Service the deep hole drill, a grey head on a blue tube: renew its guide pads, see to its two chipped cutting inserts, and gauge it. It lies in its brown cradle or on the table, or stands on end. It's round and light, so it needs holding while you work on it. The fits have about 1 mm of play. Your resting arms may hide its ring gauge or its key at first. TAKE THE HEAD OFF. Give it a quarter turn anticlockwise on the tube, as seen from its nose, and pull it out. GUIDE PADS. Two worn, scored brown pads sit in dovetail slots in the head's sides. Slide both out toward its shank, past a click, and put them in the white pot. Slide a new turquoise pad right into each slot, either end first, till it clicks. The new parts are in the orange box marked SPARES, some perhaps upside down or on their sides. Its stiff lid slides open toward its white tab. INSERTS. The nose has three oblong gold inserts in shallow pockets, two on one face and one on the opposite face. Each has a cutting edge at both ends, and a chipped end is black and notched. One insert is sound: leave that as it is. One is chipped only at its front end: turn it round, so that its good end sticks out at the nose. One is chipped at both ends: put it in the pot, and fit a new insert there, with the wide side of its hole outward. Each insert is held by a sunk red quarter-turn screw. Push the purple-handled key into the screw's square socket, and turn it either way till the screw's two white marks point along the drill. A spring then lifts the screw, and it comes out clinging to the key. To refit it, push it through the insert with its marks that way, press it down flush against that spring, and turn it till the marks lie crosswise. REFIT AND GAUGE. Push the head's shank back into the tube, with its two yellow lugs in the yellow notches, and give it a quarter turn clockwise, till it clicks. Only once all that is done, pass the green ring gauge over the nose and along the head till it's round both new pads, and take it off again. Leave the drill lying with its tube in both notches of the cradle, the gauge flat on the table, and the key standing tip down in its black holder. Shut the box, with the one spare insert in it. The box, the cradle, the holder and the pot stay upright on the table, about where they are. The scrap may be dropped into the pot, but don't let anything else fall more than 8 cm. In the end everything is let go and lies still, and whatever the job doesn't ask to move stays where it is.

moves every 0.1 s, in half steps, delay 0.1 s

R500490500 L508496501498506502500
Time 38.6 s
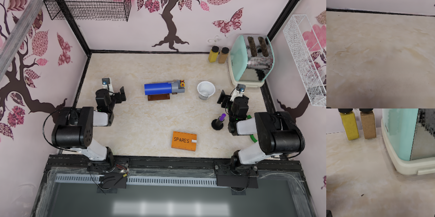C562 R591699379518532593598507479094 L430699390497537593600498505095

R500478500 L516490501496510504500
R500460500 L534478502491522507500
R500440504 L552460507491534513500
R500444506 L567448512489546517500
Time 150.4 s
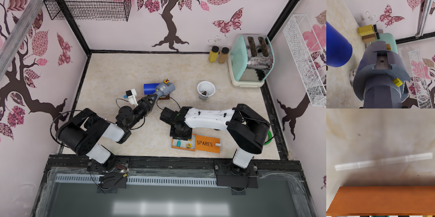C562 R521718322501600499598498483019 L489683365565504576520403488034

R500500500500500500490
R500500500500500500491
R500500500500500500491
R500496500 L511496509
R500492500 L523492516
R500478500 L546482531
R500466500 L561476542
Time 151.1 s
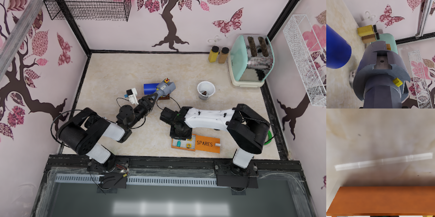C562 R521718322501600499598498483011 L491683367565504576520403488034

R498460500 L562480538
R498432506502504504491 L563494522496500500490
R499408508504508506491 L561508510494500502490
R502416506504508506491 L548514503494500502490
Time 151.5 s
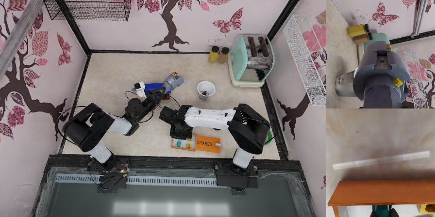C562 R521715322503600498598497482011 L501678372566502575519403486034

R505412512503518508491 L525518486
R513414517501526508491 L506520468
R513414521501530508491 L499522460498498498490
R504406530503532512491 L495520460
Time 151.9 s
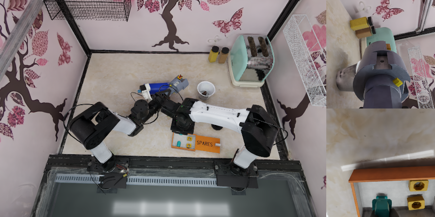C562 R521704326499600500597501475011 L506682369567505574520403488034

R500404534503532514491 L490512471
R497406540503534514491 L487502477503496492490
R495408546501532514491 L491496483505496492490
R491412548501532514491 L495492488504498494490
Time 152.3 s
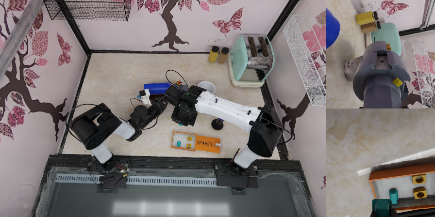C562 R521691333493600503592508461011 L505686365567507574521403489034

R487418549499530512491 L498490494504498494490
R492450530498522506491 L498492494502498494490
R490460531496522504491 L498494494
R488458537496522506491 L498496494
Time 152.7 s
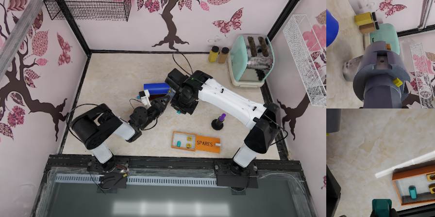C562 R518680342487599508585515450011 L505685364567505574520403488034

R478444557497526510491 L498498496
R483454541499520508491
R484462535498518506491
R484470527496516504491
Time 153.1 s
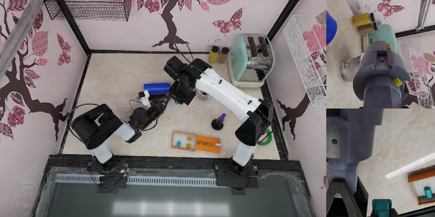C562 R515673351485598510579518441011 L505684364566503575519402488034

R480470535496516506491
R484472531498516506491
R491476519498514504491
R491484513498512504491
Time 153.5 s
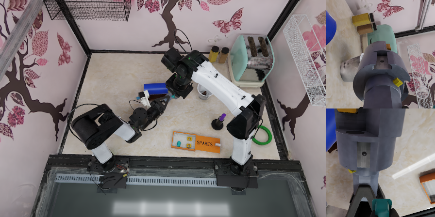C562 R512670358483598511575520437011 L504684364566503575518402488034

R491492511498510504491
R491496513498510504491
R489498515498508504491
R487494513498508504491
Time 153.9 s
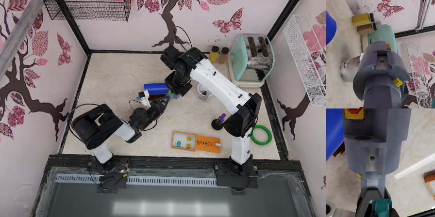C562 R511670360483598511572520434011 L504684364566503575518402488034

R489498507500506504491
R492504503500504504491
R494502500
R494500500
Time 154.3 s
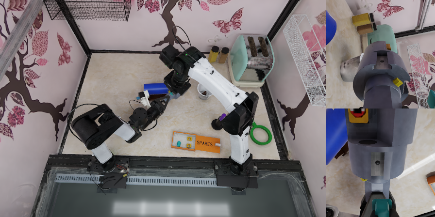C562 R510671361484598510572519433011 L504684364566503575518402488034

R494494500500504506491
R494492500500504506491
R494492500500504504491
R494494500
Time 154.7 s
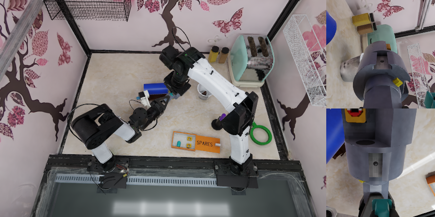C562 R510671361484598510572518433011 L504684364566503575518402488034

R496492500
R496494500
R496494502
R496494502
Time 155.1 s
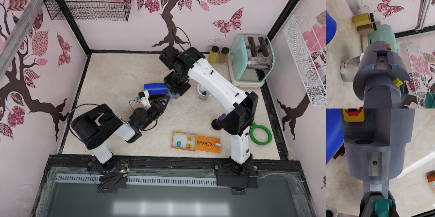C562 R510671361483598509570518431011 L504684364566503575518402488034

R496494502
R498496502
hold
hold
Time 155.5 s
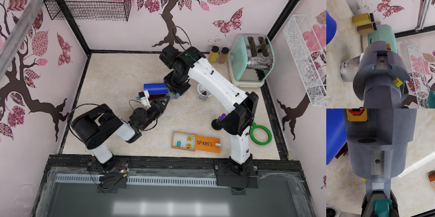C562 R510670361483598510570520431011 L504684364566503575518402488034

hold
R498510502
R498520506496500498491
R495526508
R495534508494498498491
R495536510
R497536508
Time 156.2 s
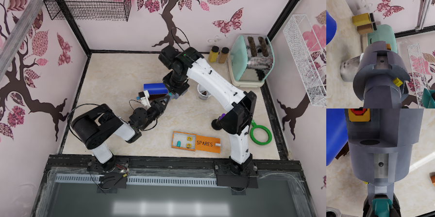C562 R509672362482598510570519431011 L504684364566503575518402488034

R500532504
R500532502
R500530502
R502530500
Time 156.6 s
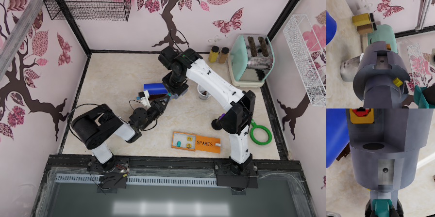C562 R508674363482598510570520431011 L504684364566503575518402488034

R502526500
R504514500498498500491
R506506498
R506506496
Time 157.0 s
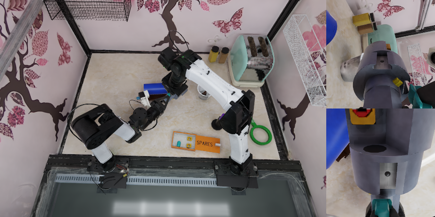C562 R507676363481598510570520431011 L504684364566503575518402488034

R508504497
R506504496
R506504496
R508504497
R508504497
R506504496
R506504496
R504504496
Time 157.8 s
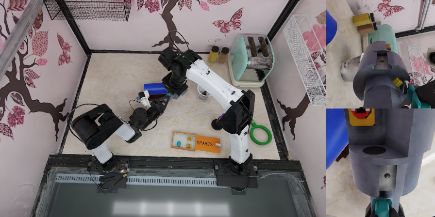C562 R508676364481598509570520431011 L504684364566503575518402488034

R504502496
hold
hold
R500496500
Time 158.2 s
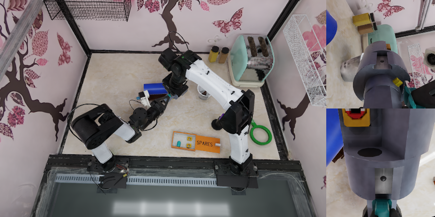C562 R508677363482598508570519432011 L504684364566503575518402488034

R500496500
R500496500
R500494500
R500494500
R500494500
R500494500
R500494500
R500496500
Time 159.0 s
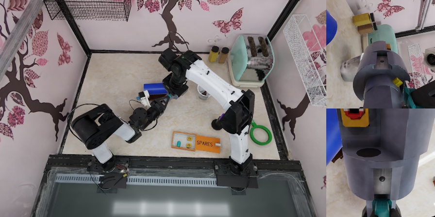C562 R508677363482598508570519432011 L504684364566503575518402488034

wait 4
R500500502
hold
R502500504
R504500506
R503500508
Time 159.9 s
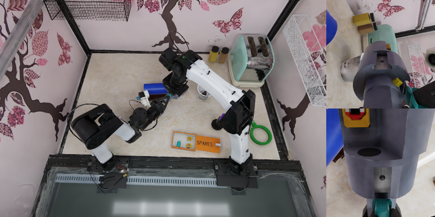C562 R509676363482598509570519431011 L504684364566503575518402488034

R505500508
R503500508
R503500508
R505500510
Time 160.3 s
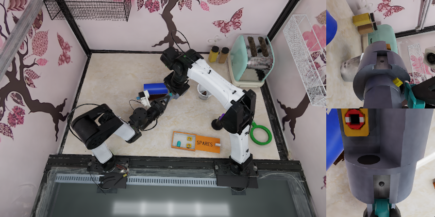C562 R510676364482598509570519431011 L504684364566503575518402488034

R505500512
R507500516502500500491
R509500519
R511500519
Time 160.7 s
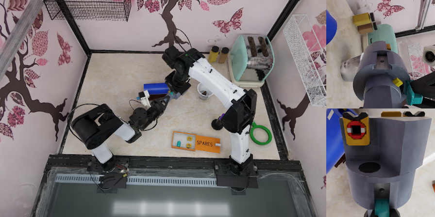C562 R511676366481598509569519431011 L505684364566504575518402488034

R511500521
R513502523504500498491
R512502525
R516502527506502496491
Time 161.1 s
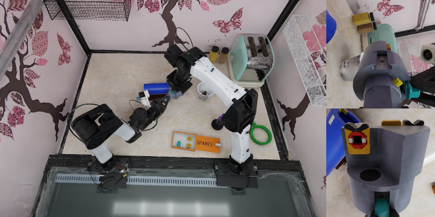C562 R512676367480598508569520431011 L505684363567503574518402488034

R520502531506502494491
R522502532509504493491
R526502534509504493491
R530504538509506491491
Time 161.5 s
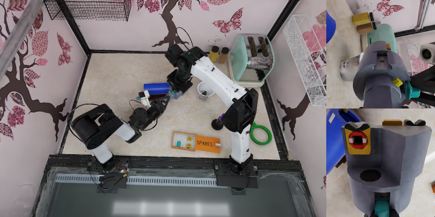C562 R512676367479598507570520432011 L505684363567503574518402488034

R531504540509506491491
R529504540511508489491
R530504538511508489491
R530504538511508489491
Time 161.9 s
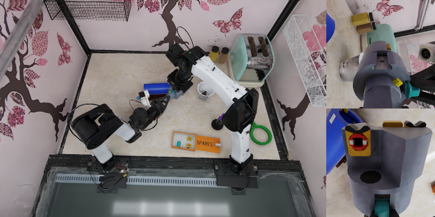C562 R513676367478597507570520432011 L505684364567503574518402488034

R530506538511508489491
R530506538511508489491
R530506538511508489491
R528504538511508489491
R528504538511508489491
R528504538511508489491
R528506538511508489491 L498504500
R528506538511508489491 L498504500
R530506538511508489491 L498504500
R529506540511508489491 L498504500
R533506542511508487491 L498504500
R535506546513510487491 L498504500
R539508549513510485491 L498504500
R543508553515512485491 L496506498
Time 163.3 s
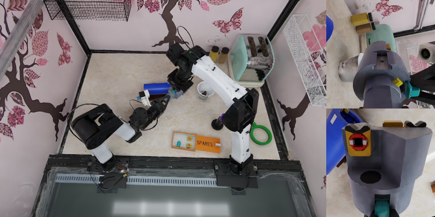C562 R513675367478597507570520432011 L505684364567502574518402487034

R544508555515512483491 L496506498
R546508557517514483491 L496506498
R548508559517514483491 L496506498
R548508559517514483491 L496506498
R548508559517514483491 L496506498
R548508559517514483491 L496506498
R548508559517514483491 L496506498
R548508559517514483491 L496506498
R548508559517514483491 L496506498
R548508559517514483491 L496506498
R548508559517514483491 L496506498
R548508559517514483491 L496506498
R548508559517514483491 L496506498
R548508559517514483491 L496506498
R541508553517512483491 L496506498
R533508546517510483491 L496506498
R531508544517510483491 L496506498
R527508540517510483491 L496506498
R524508536515508485491 L496506498
R520508533515508485491 L496506498
R516508529515508485491 L496506498
R512508525513508487491 L496506498
R509508521513508487491 L496506498
R503508512509506491491 L496506498
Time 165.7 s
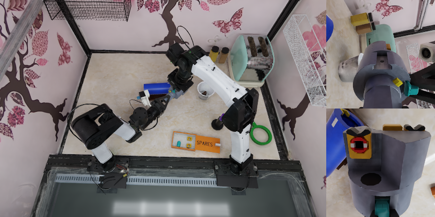C562 R514676368480598509570520432011 L505684364567502575518402487034

R498506506507504492491 L498506498
R494506502506504494491 L498504498
R490506497504502494491 L498504500
R488506495 L500504500
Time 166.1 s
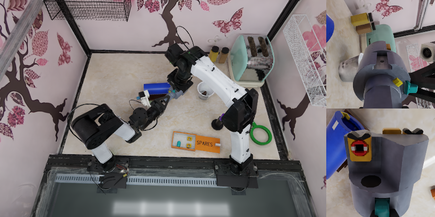C562 R513676368482598510570520432011 L505684363567502575518402487034

R485504491502500498491
R483504489
R481504485
R477504480498498500491
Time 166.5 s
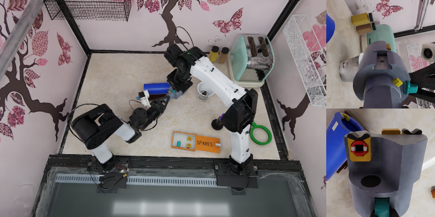C562 R513676368483598511570520431011 L505684363566503575518402488034

R474504476
R470502472496498504491
R468502468496496506491
R464502466494496506491
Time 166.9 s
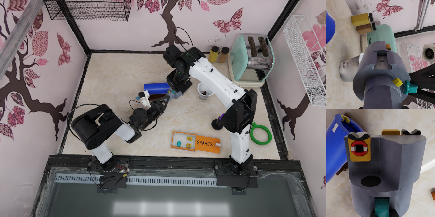C562 R513676368485598513570520431011 L504684363566503575518402488034

R462502461491494507491
R459500457491494507491
R457498457491494507491
R457498455491494507491
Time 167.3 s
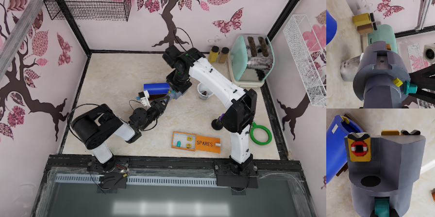C562 R513677368486598513570519431011 L504684363566503575518402488034

R453498453491492509491
R449498451491490509491
R451498451491490509491
R451500449489490509491
R457500455489492509491
R461500457489494509491
R464500462489494509491
R468500466489496509491
R468500466489496509491
R466498466491496509491
R466498466491496509491
R466498466491496509491
R468500466489496509491
R468500466489496509491
R468500466491496509491
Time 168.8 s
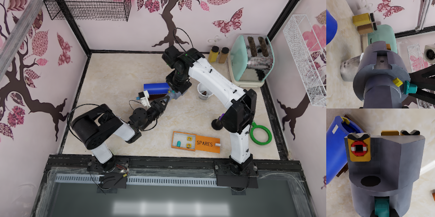C562 R513677368486598514569520430011 L504684363566503575518402488034

R468498468491494509491
R468498468491494509491
R468498466491494509491
R466498464491492509491
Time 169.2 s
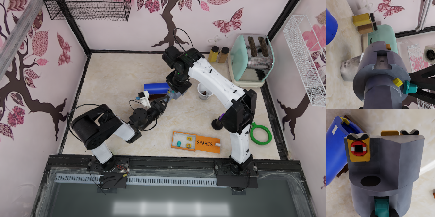C562 R513677368486598514568520430011 L504685363566504575518402489034

R464498464489492509491
R463498459489490511491
R461496459489490511491
R459496457489490511491
R457496455489490511491
R455496453489488513491
R453496451489488513491
R451496449487488513491
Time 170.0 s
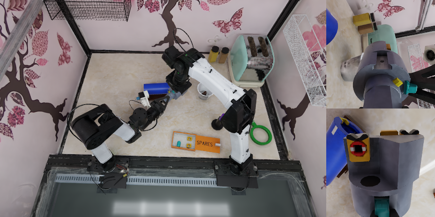C562 R513677368486598514568520429011 L504685363566504575518402489034

R451494447487488513491
R444494438487484513491
R438494434487482513491
R434494430487482513491
R434494430485480513491
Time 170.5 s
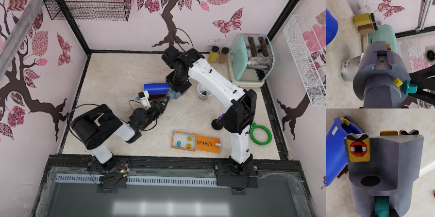C562 R513677368487598515568520429011 L504685363566504575518402489034

R434496430485480515491
R436496430483480517491
R440496434483482517491
R444496438483484517491
R448496442483486517491
R452496445483486517491
R452496445483486517491
R450496445483486517491
R450496445483486517491
R450496445483486517491
R450496445483486517491
R450496445483486517491
R450496445483486517491
R450496445483486517491
R450496445483486517491
R450496443483486517491
R448496440483486517491
R446494438481484519491
R444494436481484519491
R442494434481484519491
R440494432479482521491
R440494430479482521491
R439492428479482521491
R437492426476480523491
R435492424476480523491
R433492421476480523491
R428492413474476522491
R422492409474474522491
R418492404474474522491
R418492404474474522491
R420492405474474524491
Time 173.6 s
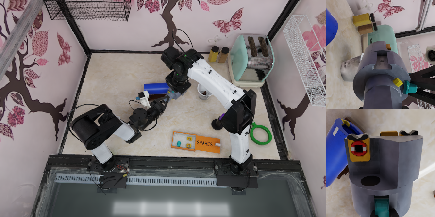C562 R513677368488598516568520429011 L504684363566504575518402489034

R420492405474474524491
R424492409474474524491 L504498502
R428492413474476524491 L504498502
R431492417474478524491 L504498502
R435492422474480524491 L504498502
R435492422474478524491 L504498502
R433492421474478524491 L504498502
R433492421474478524491 L504498502
R433492421474480524491 L504498502
R433492421474480524491
R433492421474478524491 L504498502
R433492421474478524491 L504498502
R433492421474478524491 L504498502
R433492419474480524491 L504498502
R433492419474480524491 L504498502
R435492422474480524491
R435492422474478524491 L504498502
R439492426474480524491 L504498502
R442492430474480522491 L504498502
R448492436476480523491 L504498502
R452494441476480523491
R456494445476480523491 L504498502
R459494449477482521491 L504498502
R465494458481482519491 L504498502
R491494487493490510491 L502496500
